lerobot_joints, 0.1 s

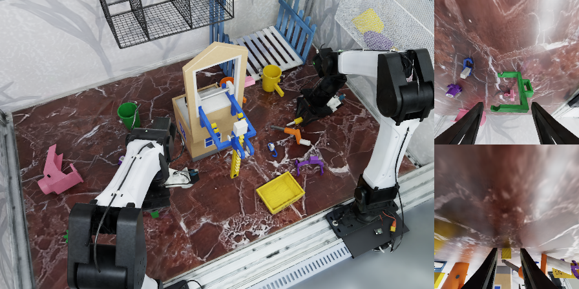R joints -12 112 71 -53 -20 80, 335 -313 18, 2 36 -93, -100 4 -1, 36. L joints -28 93 65 -67 -14 68, 250 215 84, 6 25 -97, -99 13 -2, 76. Camera -105 181 857, 47 -21 -86, -40 -92 0
{"right_j1.pos": -11.6, "right_j2.pos": 111.9, "right_j3.pos": 71.1, "right_j4.pos": -53.0, "right_j5.pos": -20.3, "right_j6.pos": 79.8, "right_grip.pos": 39, "left_j1.pos": -28.2, "left_j2.pos": 92.9, "left_j3.pos": 65.2, "left_j4.pos": -66.9, "left_j5.pos": -14.3, "left_j6.pos": 67.7, "left_grip.pos": 83}

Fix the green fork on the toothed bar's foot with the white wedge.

{"right_j1.pos": -11.1, "right_j2.pos": 111.9, "right_j3.pos": 71.1, "right_j4.pos": -52.3, "right_j5.pos": -20.3, "right_j6.pos": 80.3, "right_grip.pos": 40, "left_j1.pos": -27.7, "left_j2.pos": 93.1, "left_j3.pos": 64.5, "left_j4.pos": -66.5, "left_j5.pos": -14.3, "left_j6.pos": 67.9, "left_grip.pos": 84}
